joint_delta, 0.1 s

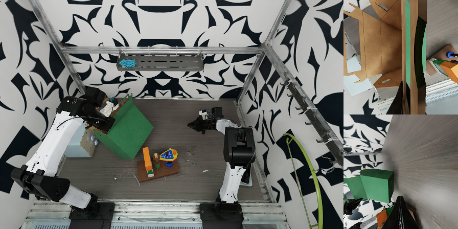R joints -1 116 73 -16 -56 36, 446 -174 103, 30 82 -49, -18 -45 -87, 0. L joints -15 89 102 -84 -1 10, 312 230 281, 32 -7 -95, -40 -92 -7, 3. Camera -114 -63 914, 62 0 -78, 1 -100 1

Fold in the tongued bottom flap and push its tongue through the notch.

L474475468542429515497
